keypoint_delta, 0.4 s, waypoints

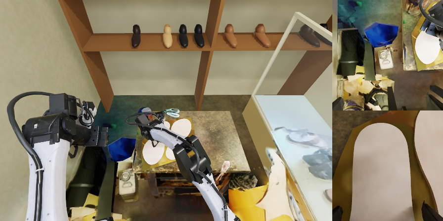R -41 794 517, 21 83 51, 94 -2 -35, 91. L -268 512 321, 1 89 46, 100 0 -2, 91. Camera 823, 0 75 66, 100 0 0

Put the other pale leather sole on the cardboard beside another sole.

R514417489478484511488504514 L500500500505500500496500500
